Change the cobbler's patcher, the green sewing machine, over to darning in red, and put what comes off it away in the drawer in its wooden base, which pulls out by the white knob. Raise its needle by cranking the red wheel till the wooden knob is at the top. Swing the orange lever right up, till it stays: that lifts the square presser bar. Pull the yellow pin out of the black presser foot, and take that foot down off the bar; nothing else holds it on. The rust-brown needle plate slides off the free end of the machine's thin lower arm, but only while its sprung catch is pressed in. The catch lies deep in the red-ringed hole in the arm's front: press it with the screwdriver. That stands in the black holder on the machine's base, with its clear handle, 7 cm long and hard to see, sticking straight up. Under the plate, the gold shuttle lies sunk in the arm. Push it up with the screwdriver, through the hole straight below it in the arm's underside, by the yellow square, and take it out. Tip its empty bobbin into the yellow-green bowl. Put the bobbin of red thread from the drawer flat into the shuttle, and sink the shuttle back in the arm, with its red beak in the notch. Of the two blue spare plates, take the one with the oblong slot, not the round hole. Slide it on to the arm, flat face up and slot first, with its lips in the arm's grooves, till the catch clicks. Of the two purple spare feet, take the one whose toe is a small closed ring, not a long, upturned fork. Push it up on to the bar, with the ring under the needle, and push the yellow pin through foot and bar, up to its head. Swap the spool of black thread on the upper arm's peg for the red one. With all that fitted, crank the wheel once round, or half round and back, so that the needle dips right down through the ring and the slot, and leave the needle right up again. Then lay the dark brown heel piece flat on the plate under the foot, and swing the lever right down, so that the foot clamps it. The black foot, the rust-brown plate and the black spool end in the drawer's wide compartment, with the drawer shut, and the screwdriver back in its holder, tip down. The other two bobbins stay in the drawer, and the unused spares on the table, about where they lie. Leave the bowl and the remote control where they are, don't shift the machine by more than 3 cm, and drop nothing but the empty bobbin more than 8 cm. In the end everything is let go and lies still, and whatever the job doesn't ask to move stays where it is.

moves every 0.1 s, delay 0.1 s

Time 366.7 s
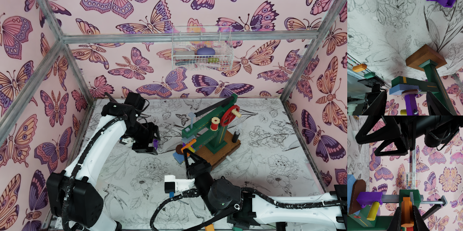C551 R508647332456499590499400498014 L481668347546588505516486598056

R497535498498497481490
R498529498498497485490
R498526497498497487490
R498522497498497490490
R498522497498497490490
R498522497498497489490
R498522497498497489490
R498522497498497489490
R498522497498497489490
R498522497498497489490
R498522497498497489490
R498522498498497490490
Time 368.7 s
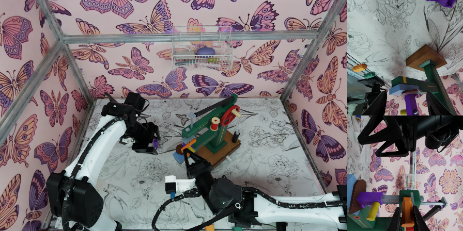C551 R508647332454500589498400498015 L481668347546588505516486598056

R499499499496500506511
R500496499496500509512
R500491499496500511507
R500489500497501510500
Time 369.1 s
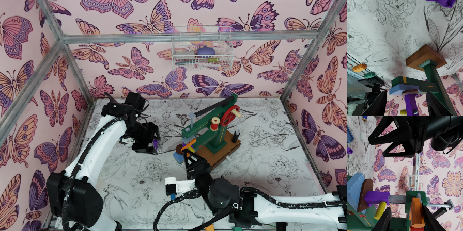C551 R507650332454503589494400501040 L481668347546588505516486598056

R501488500498501510500
R501487500499501509500
R501487500499501508500
R501487500499502508500
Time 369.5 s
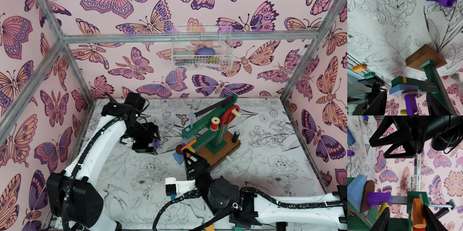C551 R507650332453504588497400503044 L481668347546588505516486598056

R501487501499502508500
R502488501500502507500
R502488501500502506500
R502488501501502506500
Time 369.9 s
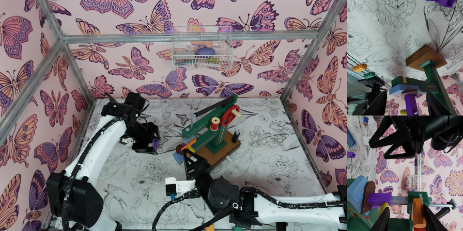C551 R507651332453504588498400504044 L481668347546588505516486598056

R501488501501502505500
R501489501501501505500
R501490501501501504500
R501493501501501503500
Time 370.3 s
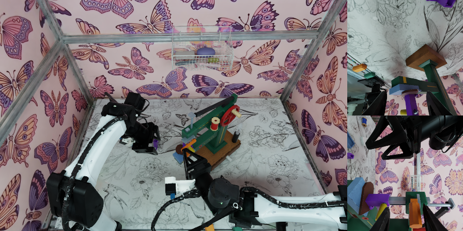C551 R507649332453504588501400504044 L481668347546588505516486598056

R502494501
R501495500
R501497500
hold
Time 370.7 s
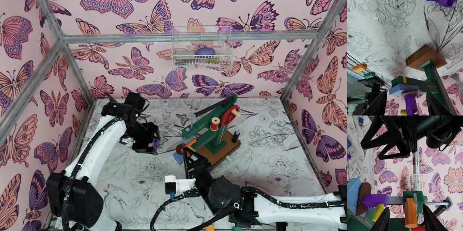C551 R507648332453502588503400504044 L481668347546588505516486598056

hold
hold
R506501491
R512501482
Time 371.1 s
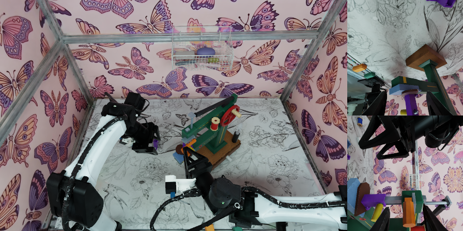C551 R507647332454501589504400504044 L481668347546588505516486598056

R518509483500499499490
R523524491500498497490
R522539506499497494477
R518542514500495494483
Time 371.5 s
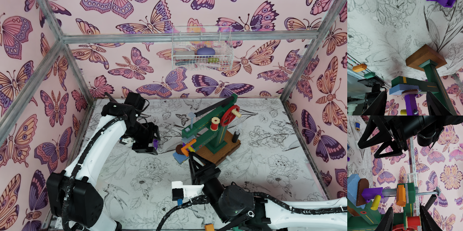C551 R513646326452499588508400503031 L481668347546588505516486598056

R510532513500495496491
R505528509500493497489
R502523506500492498489
R503525507500492498495
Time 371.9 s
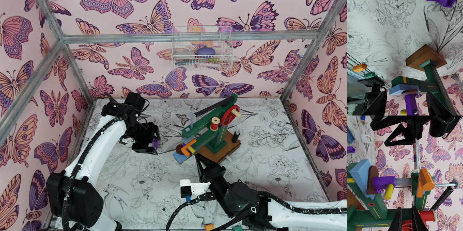C551 R518654331451500587505400503009 L481668347546588505516486598056

R503522505500494498500
R499518504500494498495
R496517505500494498495
R496518507499496497500
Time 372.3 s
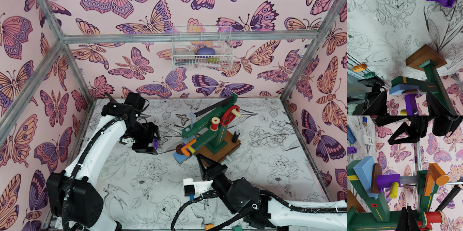C551 R519656334448499585507400503000 L481668347546588505516486598056

R496522505499496496500
R495522504499497495500
R495521505499497496500
R495521507499498495500
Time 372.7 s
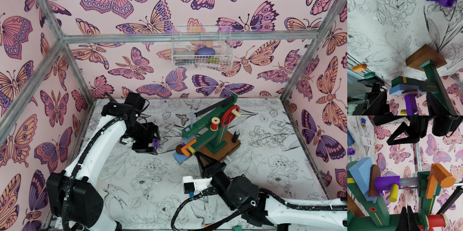C551 R518657336446498584508400502000 L481668347546588505516486598056

R496519505499498496500
R497516503499498496500
R498513501499498496500
R499513501499498496500
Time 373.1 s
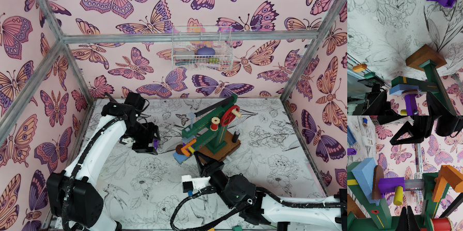C551 R517659337446499584507400503000 L481668347546588505516486598056

R499513501499498496500
R499513501499498496500
R499513500499499496500
R499512499499499497500
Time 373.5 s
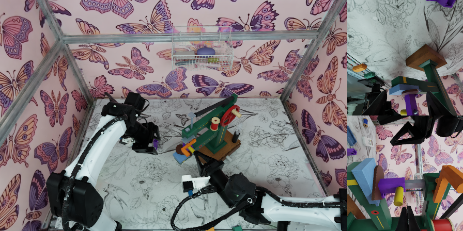C551 R517659338445499584506400503000 L481668347546588505516486598056

R500509499
R500504499
hold
hold
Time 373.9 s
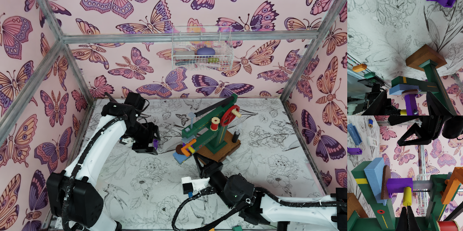C551 R517662338445501583503400504000 L481668347546588505516486598056

hold
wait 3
R499501502
R498500503
R497500504
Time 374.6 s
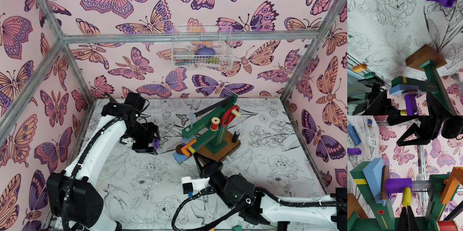C551 R517662338445501583504400504000 L481668347546588505516486598056

R497498505
R496495506
R495493507
R494491507
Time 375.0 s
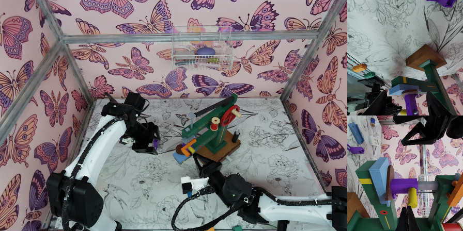C551 R517664339445503583502400505000 L481668347546588505516486598056

R494488507
R493485506501500503500
R493485507501500504500
R493487505501500503500
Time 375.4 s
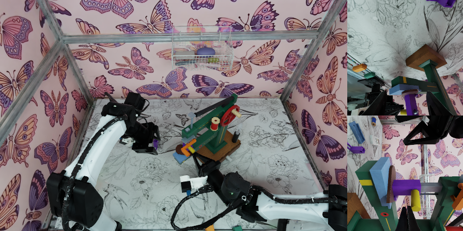C551 R516665340445504584501400505000 L481668347546588505516486598056

R495490504
R496489503
R496488503501500503500
R496488503501500503500
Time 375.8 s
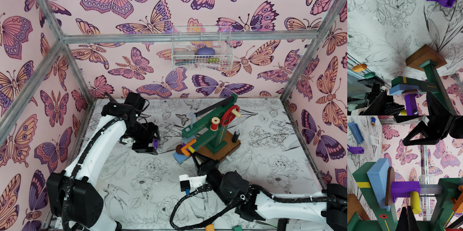C551 R515665340445504584501400505000 L481668347546588505516486598056

R496488503501500503500
R497491502
R499494502
R499495501
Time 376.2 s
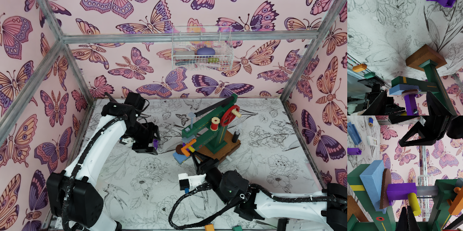C551 R515663341445502584502400504000 L481668347546588505516486598056

R499495501
R500496500
R500497500
R500497500
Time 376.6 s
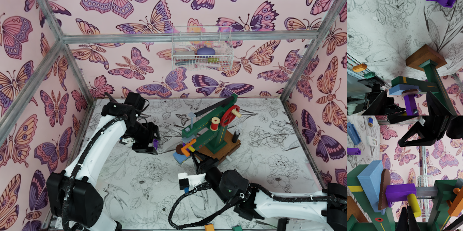C551 R514663341445502584502400504000 L481668347546588505516486598056

R500497500
R500497500
R500497500
R500497500
R500497500
R500497500
R500497500
R500497500
R500497500
R500497500
R500497500
R500497500
R500500500
R500503500
R500506499
R500509499
R500509498
R501511498
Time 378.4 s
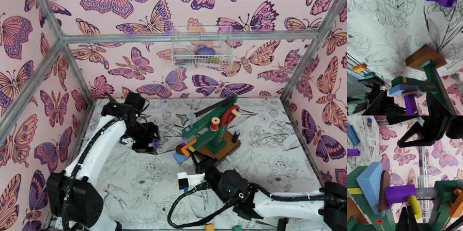C551 R514663341445501584504400504000 L481668347546588505516486598056

R502514498
R503514498
R504514497
R505514497
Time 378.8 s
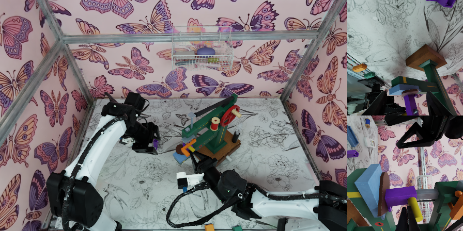C551 R513663342445500584505400503000 L481668347546588505516486598056

R505514497
R505514497
R504514496
R504514497499500497500
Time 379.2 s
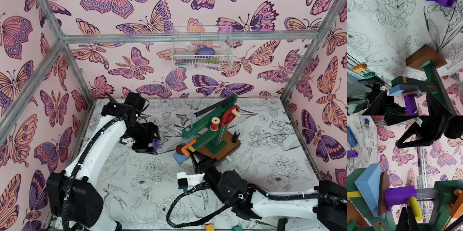C551 R513663342445499584506400503000 L481668347546588505516486598056

R503513499498500496500
R501513500498500496500
R500512500498500496500
R500511500498500496500
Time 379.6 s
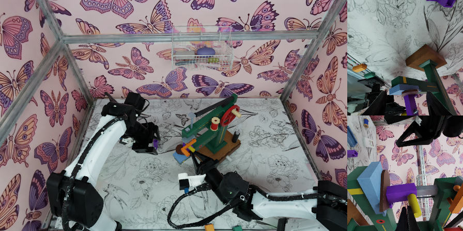C551 R514664341445498584507400502000 L481668347546588505516486598056

R500509500498500496500
R500506500499500497500
R500505500
R500504500
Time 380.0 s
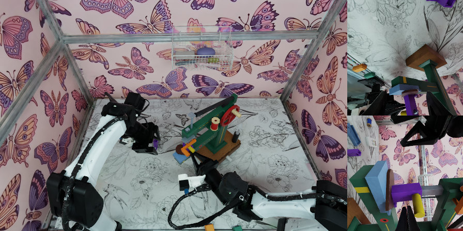C551 R514665341445500584505400503000 L481668347546588505516486598056

R500503500
hold
hold
hold
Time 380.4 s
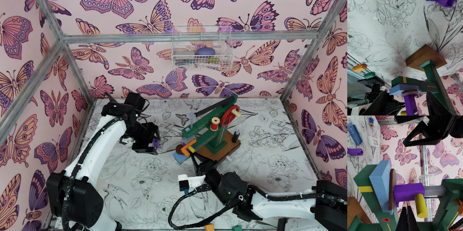C551 R514666341445501584504400504000 L481668347546588505516486598056

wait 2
R500498502
R499497504
R497497504
R495497505
R494497506
R493496507
